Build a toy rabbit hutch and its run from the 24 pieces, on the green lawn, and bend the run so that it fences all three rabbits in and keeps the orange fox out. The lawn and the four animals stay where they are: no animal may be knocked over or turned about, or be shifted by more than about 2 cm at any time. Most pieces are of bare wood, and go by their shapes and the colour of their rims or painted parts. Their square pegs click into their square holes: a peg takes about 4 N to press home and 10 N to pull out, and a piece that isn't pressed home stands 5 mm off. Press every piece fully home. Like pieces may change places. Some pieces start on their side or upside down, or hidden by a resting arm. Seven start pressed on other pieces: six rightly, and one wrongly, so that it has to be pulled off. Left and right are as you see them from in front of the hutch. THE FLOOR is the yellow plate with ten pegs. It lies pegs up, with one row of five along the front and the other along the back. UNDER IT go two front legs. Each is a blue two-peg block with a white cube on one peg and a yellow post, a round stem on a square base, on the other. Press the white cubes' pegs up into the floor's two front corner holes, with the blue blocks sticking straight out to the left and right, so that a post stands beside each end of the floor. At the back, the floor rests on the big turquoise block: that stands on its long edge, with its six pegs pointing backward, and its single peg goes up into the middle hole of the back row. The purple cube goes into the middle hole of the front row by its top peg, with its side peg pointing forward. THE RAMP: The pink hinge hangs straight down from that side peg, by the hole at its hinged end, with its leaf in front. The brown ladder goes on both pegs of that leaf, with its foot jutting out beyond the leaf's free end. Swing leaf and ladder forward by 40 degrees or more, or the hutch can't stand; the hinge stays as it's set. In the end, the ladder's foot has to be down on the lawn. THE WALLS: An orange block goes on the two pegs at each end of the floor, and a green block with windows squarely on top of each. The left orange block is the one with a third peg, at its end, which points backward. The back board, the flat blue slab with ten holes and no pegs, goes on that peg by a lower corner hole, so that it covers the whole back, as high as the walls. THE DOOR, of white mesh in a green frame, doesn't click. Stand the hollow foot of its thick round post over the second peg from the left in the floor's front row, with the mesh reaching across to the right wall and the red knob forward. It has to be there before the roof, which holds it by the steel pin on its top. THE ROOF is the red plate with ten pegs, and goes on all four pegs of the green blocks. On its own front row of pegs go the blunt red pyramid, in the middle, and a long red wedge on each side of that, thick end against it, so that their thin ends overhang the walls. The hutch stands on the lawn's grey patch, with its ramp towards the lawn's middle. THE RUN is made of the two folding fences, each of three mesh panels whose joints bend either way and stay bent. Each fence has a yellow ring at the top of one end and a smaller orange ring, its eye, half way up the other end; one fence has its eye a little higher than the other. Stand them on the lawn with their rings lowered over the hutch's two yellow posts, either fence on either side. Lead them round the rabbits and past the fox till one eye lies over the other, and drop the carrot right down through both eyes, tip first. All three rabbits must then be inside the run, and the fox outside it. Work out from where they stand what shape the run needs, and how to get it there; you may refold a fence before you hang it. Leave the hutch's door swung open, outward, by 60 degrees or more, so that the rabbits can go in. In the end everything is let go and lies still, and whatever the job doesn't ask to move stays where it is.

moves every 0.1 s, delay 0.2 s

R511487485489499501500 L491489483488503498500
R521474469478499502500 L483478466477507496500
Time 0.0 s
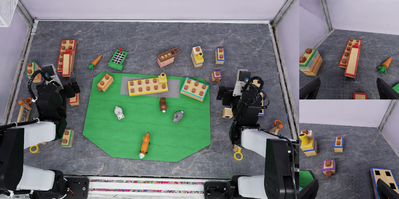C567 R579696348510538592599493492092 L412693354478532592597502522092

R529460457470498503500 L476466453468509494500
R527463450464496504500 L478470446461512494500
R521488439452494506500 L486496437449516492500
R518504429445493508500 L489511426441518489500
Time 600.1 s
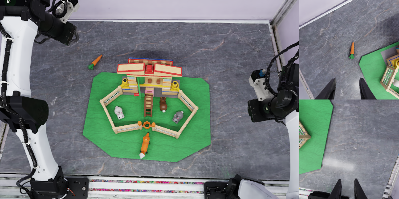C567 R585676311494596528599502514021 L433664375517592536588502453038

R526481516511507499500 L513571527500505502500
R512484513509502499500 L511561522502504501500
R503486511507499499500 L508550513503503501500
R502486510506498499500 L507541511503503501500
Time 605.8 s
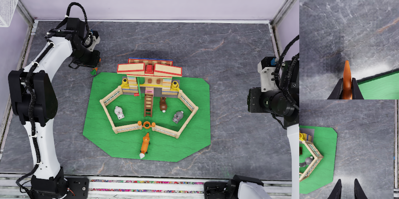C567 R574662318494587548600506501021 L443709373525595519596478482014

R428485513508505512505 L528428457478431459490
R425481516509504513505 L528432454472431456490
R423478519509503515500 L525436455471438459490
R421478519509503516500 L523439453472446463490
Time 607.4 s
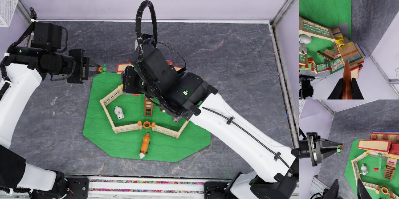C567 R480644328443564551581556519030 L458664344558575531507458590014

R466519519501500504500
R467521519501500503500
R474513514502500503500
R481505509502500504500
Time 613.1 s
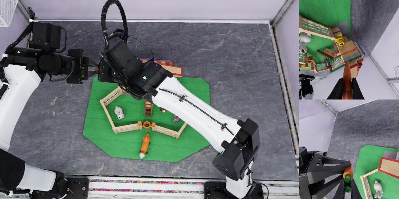C567 R463655341442564551580557519010 L458664343558575531507457590026

L500500501500500500490
L500500501500500500494
hold
hold
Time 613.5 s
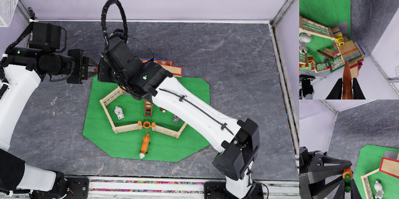C567 R462655341442564550579558519010 L458664343558575531507457590017

hold
L500499500500500500516
L500499500500500500516
L500499500500500500509
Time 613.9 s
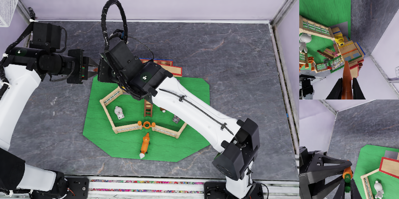C567 R462655341442564550579558519010 L458664343558576531507458590020

hold
R500498499
hold
L494491494499501500500
L487484487498501501500
L479479486504504504500
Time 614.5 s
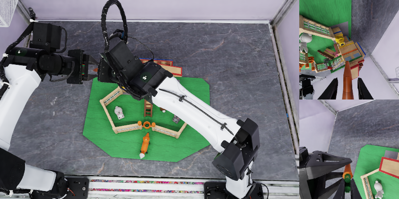C567 R462655341442564550579558519010 L458664343558576530508458591032

L472480487509507506500
R522512482497492484490 L455490482520519520500
R543526463494484469490 L441498477531530533500
R563528446493474457490 L427506470535540545500
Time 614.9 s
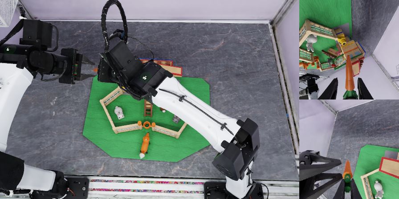C567 R463656340442565550580556519010 L451660341556577530516454587032

R573523437493466452490 L419515465534545553500
R568514439494463456490 L415519465528552559500
R561509444495463461490 L414521465522557563500
R552511452495467468490 L417520466513554559500
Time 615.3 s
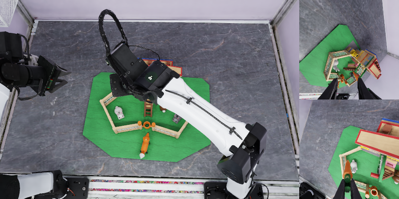C567 R479663325462587532589525538010 L428662332536583542564445554032

R545514460495471473490 L417520465507549555500
R539519468495477478490 L427517467502537545500
R535526473494482480490 L441514472498527535500
R522529483497488486490 L466508482498518522500
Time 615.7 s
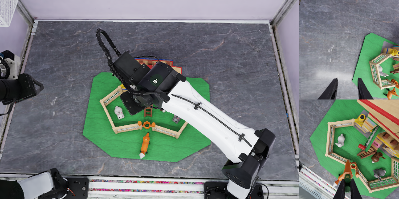C567 R490666313477595519579507561010 L402668324512590543597480514032

R510528493499492493490 L482504490499511514500
R504526497501495497490 L492502494500506508500
R501523500502497499490 L494502495500503506500
R503522499501497498490 L495501496500501504500
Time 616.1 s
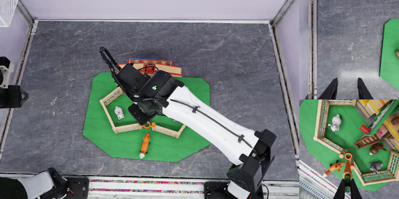C567 R495676309485598513574502567010 L395669321505591541600496498032

R506523496499498496490 L495501496500499504500
R506516496499498496490 L495500497501499503500
R505508497500498497490 L496499498
R503502498500498498490 L497498500
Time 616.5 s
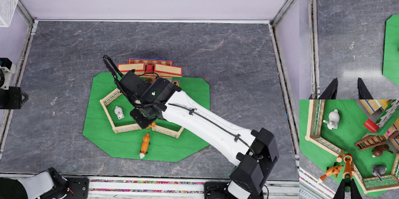C567 R496683308486598512574502567010 L394670320503592540600498497032

R504500498500498498490 L499499501
R505501497500498497490
R505501496499498497490
R506501496499498497490
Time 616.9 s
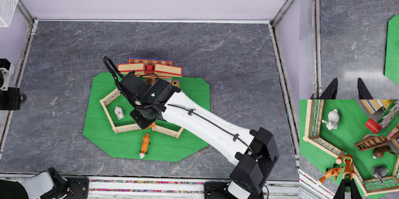C567 R495683309485598513574502567010 L393670320501591541600500497032

R505502496499499497490
R505501497499499497490
R504501497
R502501498
